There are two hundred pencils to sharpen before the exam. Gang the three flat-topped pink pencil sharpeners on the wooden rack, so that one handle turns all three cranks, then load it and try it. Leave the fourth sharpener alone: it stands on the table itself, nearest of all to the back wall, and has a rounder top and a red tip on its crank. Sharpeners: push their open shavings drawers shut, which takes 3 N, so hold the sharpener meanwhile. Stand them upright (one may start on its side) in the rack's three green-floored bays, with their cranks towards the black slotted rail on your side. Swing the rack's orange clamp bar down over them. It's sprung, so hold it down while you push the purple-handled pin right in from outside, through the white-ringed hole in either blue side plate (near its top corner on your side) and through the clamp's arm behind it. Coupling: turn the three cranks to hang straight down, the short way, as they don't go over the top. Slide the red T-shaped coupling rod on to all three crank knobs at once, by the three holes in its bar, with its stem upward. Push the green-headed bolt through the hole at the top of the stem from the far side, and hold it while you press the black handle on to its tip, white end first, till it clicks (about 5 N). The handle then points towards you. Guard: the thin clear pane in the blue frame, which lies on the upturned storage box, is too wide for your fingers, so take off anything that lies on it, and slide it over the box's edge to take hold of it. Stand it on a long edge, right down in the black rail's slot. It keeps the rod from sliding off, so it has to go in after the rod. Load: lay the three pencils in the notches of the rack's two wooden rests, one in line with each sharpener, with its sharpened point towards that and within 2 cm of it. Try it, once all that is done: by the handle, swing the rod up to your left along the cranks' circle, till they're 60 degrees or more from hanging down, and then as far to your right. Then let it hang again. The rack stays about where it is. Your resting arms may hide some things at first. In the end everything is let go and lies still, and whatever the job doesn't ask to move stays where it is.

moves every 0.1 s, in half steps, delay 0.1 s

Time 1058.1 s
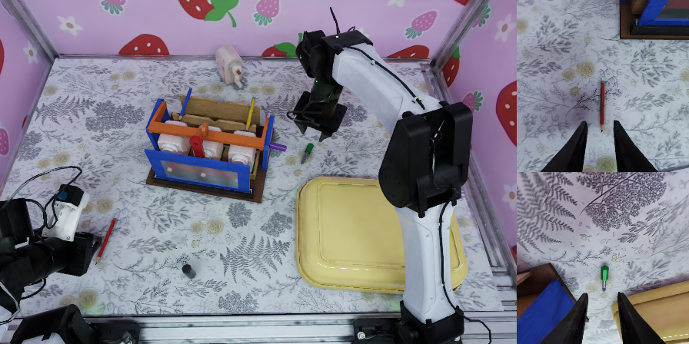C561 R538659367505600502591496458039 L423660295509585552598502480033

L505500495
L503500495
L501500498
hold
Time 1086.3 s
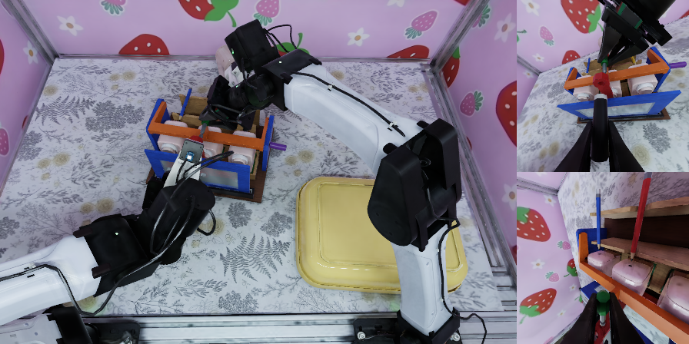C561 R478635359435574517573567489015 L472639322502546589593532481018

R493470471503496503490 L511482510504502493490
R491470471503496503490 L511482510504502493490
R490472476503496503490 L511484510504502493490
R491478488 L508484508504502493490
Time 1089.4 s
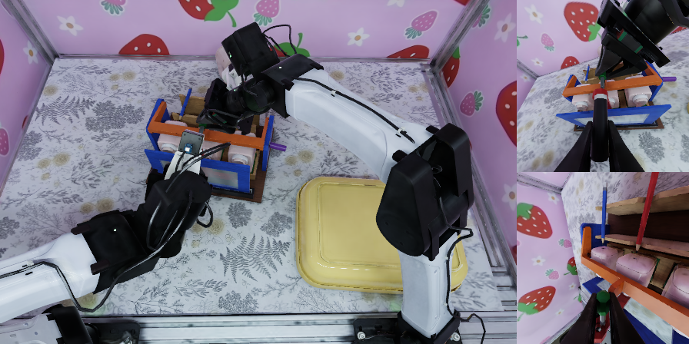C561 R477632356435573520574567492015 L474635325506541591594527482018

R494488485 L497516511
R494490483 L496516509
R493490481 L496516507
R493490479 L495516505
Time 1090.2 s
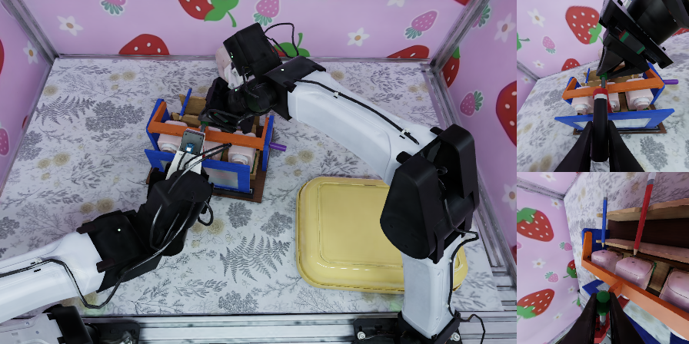C561 R478632357436573524574567493015 L474636326505539592595528483018

R490494478495494503490 L496510501
R490494478495494503490 L496510501
R490494478492494502490 L496510499
R490494478492494502490 L498510499
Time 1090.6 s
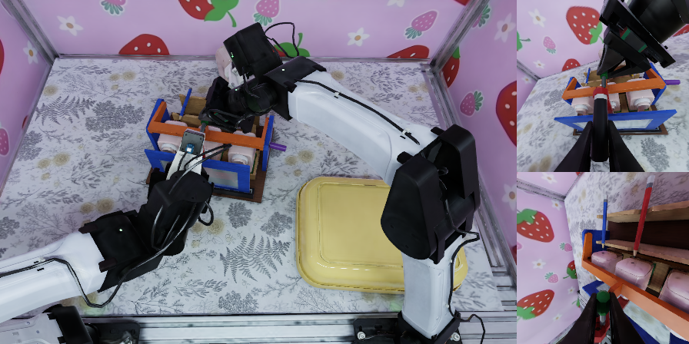C561 R478632358436573525574567494015 L474636327505538592595528483018

R491494480494494501490 L498510499
R491494480495494503490 L498510499
R491494480495494503490 L496510499
R491494480495494503490 L498508499
R490496478492494502490 L498508499
R492496477494494501490 L498510499
R491494480495494503490 L498510499
R491494480495494503490 L498510499
R493494489495494503490 L498508499
R495494497495494503490 L498508499
R496494509495494503490 L499510496
R499492519495494503490 L499510496
R501500529494494501490 L500510494497502503490
R504514540 L499510490
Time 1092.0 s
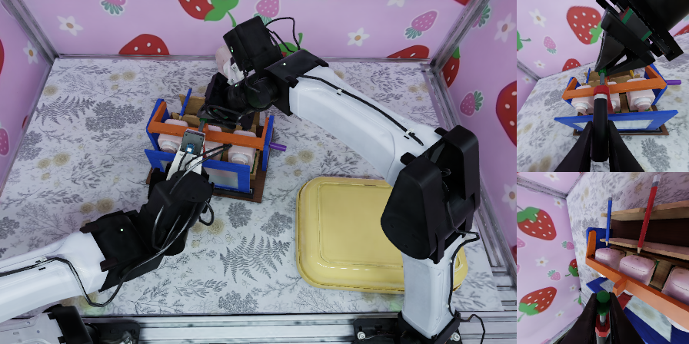C561 R478629357435573522574568494015 L474637327505538592595528484018

R505518542 L500506492
R507520546 L502502491
R510518549 L504498491
R508518548504504501490 L504498491
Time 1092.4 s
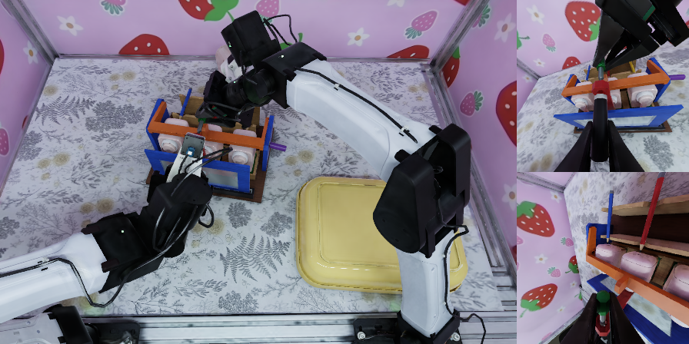C561 R477628356435574518574567494015 L473639326504540592594530483018

R507518546505506503490 L504496491
R506518542507506502490 L504494491
R505518538507506502490 L506492492
R505518536507506502490 L506492492
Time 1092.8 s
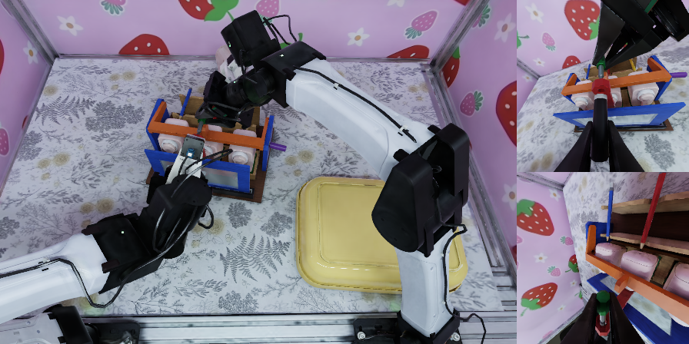C561 R477629356434574516574567494015 L473640326504540592594530483018

R506516533507506502490 L506490492
R506512533509508502490 L509488494
R506508533509508502490 L507486496
R507504537511508501490 L505484497
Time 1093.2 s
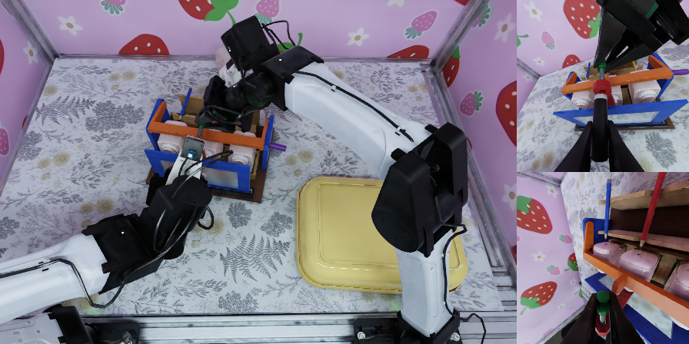C561 R476631354434574513573568493015 L472640325503541591593531483018

R512500548515512500490 L505486497
R516502556514514498490 L506488499
R516502556514514498490 L504490501
R516502556514514498490 L504490501
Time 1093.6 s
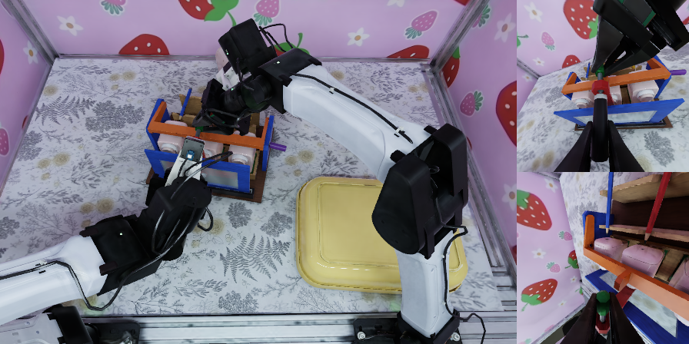C561 R476631353433573512573568494015 L472640325504541591594531482018

R516502554514512498490 L504490501
R512502547512510499490 L502492501
R509502537510508499490 L501498504
R504504526506506500490
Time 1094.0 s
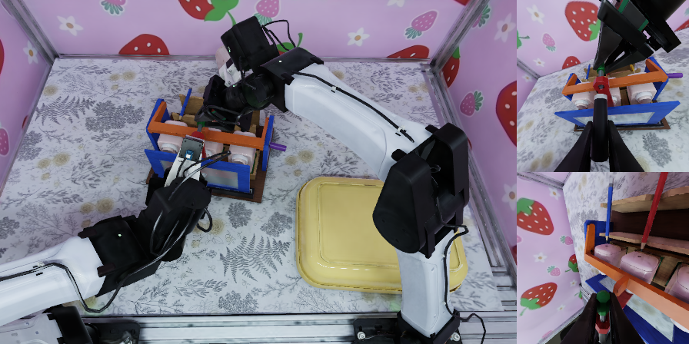C561 R477630356434573517573568494015 L473638325504540592594529483018

R500504515
R498506507
R499508504
R499508502
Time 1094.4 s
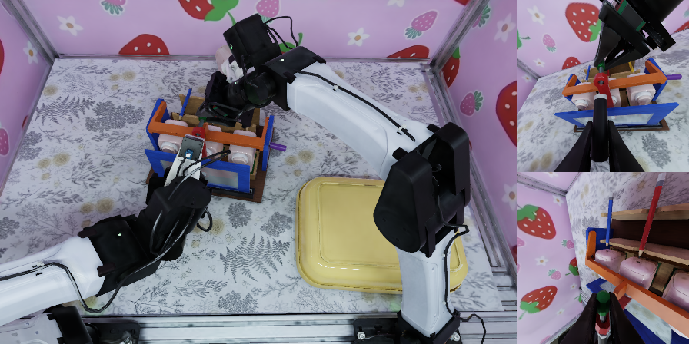C561 R477630358434572520573568495015 L473638325505539592594529483018

R500508502 L502504500
R500508500 L502504500
R500508500 L502504500
R500504498 L500506500
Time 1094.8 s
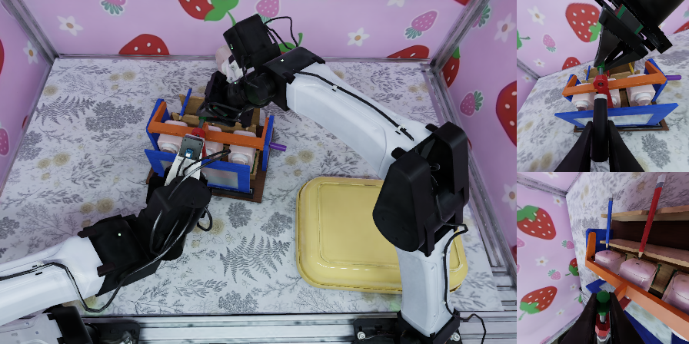C561 R477630359434572521573568494015 L473638325505539592594529483018

R499504496 L500504500
R500506492
R500508492
R500508492
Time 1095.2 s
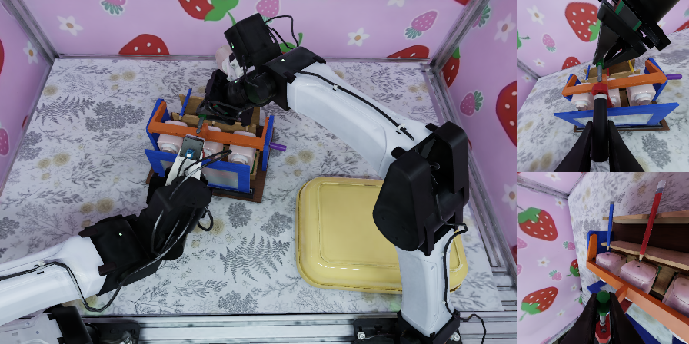C561 R477630360433571522572569495015 L473638325505539592594529483018

R500508492
R501508489 L499502504
R501508489 L496502509
R503508489 L499502513
R503508489 L500500516
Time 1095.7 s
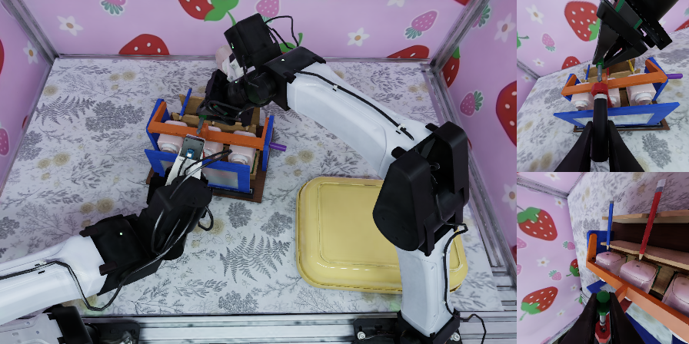C561 R477630360433571521572569495015 L473639325504540592594529483018

R505508486 L502498514
R504508483 L503496512
R503508481 L502496508
R501502479 L501496506
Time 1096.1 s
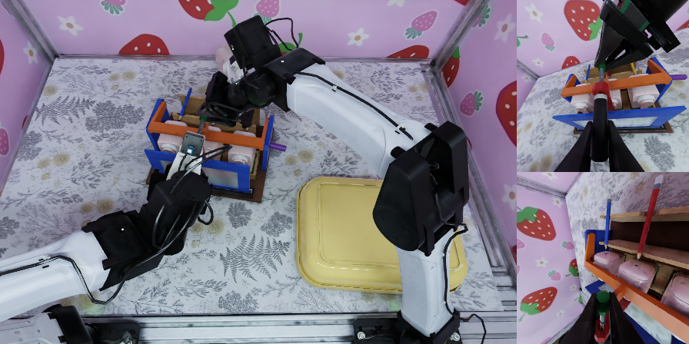C561 R478631359434572520573568493015 L473639327504540592594529483018

R499494480 L501496506
R497488480 L501498504
R497482480 L501498504
R497480478 L501498504
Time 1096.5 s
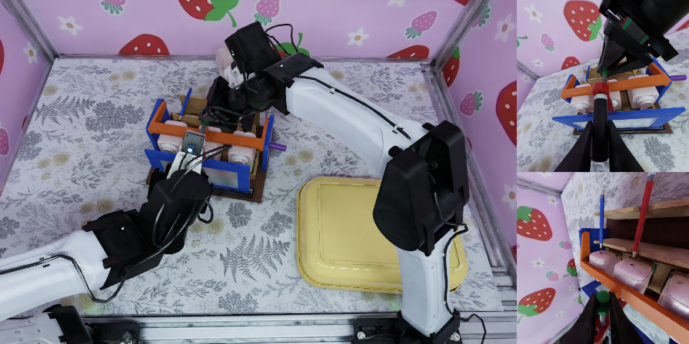C561 R478634359435573520573568492015 L473639327505540592594529482018

R497480478
R497482478
R497482478
R497482478
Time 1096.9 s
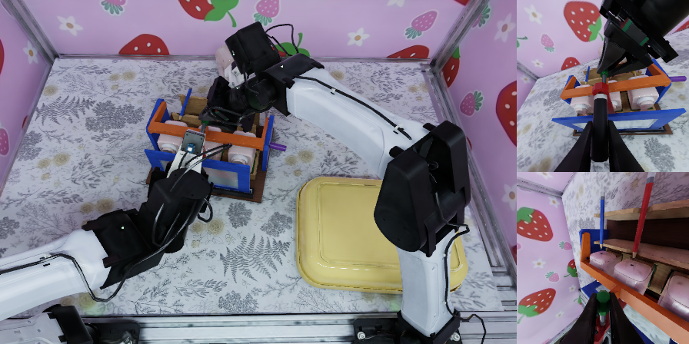C561 R478633359435573521573568492015 L473639328505540592594529482018

R497482478
R495484479
R495486479
R493488481497494503490
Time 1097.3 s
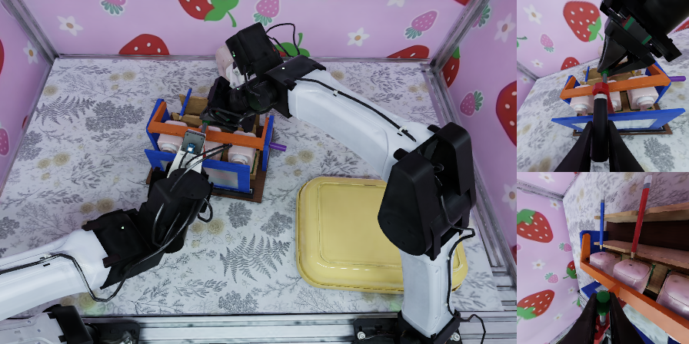C561 R479633359436573523574567493015 L473639328505540592594529482018

R491490482497494503490
R491492482497494503490
R491492482497494503490
R491494482496494501490
R492494484496494501490
R492494484497494503490
R492492485497494503490
R492494485497494503490
R492492485497494503490
R492494484497494503490
R492494485497494503490
R492494485497494503490
R492494485497494503490
R492494485497494503490
R492492485497494503490
R490490486497494503490
R490488486497494503490
R488486486497494503490
R488484486497494503490
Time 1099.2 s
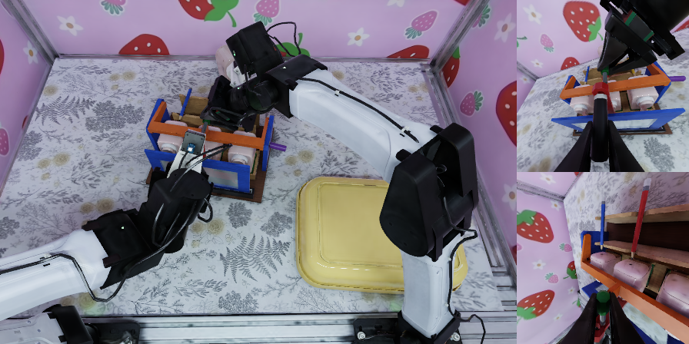C561 R479632358436573524574567493015 L473639328505540592594529482018

R486484487497494503490
R484484487497494503490
R484486487497494503490
R485488489497494503490
